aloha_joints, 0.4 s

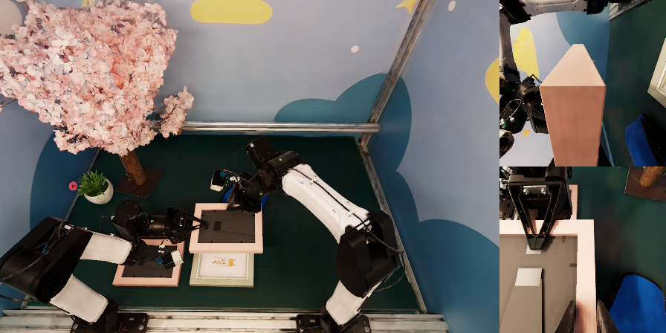R joints 32 96 85 -54 -34 -50, 280 -21 201, -1 66 -75, 100 0 -2, 22. L joints -20 91 20 74 70 87, 222 58 177, 1 -100 0, 0 0 -100, 20. Camera -130 -75 868, 64 0 -77, 1 -100 0
[-0.341, 1.590, 0.355, 1.295, 1.225, 1.521, 0.21, 0.554, 1.675, 1.478, -0.951, -0.600, -0.867, 0.24]

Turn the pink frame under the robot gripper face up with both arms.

[-0.345, 1.588, 0.350, 1.275, 1.222, 1.524, 0.00, 0.556, 1.674, 1.478, -0.938, -0.592, -0.859, 0.42]
